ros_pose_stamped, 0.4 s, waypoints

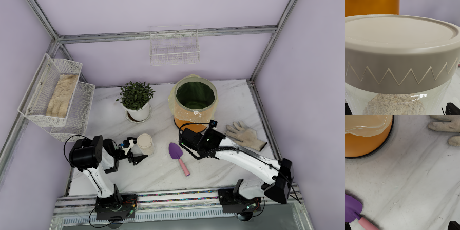R 209 -144 188, 41 -21 -89, -43 -90 2, 95. L 261 173 59, 27 -96 -7, -96 -27 5, 95. Camera -90 11 983, 51 -1 -86, -5 -100 -2
right_pose: {position: {x: 0.2089, y: -0.1437, z: 0.1875}, orientation: {x: 0.947, y: -0.214, z: 0.232, w: 0.060}}
right_gripper: {position: 0.0950}
left_pose: {position: {x: 0.2610, y: 0.1725, z: 0.0592}, orientation: {x: 0.593, y: -0.428, z: 0.533, w: 0.426}}
left_gripper: {position: 0.0954}

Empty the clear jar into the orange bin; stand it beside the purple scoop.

right_pose: {position: {x: 0.2089, y: -0.1438, z: 0.1878}, orientation: {x: 0.947, y: -0.214, z: 0.232, w: 0.060}}
left_pose: {position: {x: 0.2678, y: 0.1622, z: 0.0634}, orientation: {x: 0.577, y: -0.437, z: 0.544, w: 0.425}}
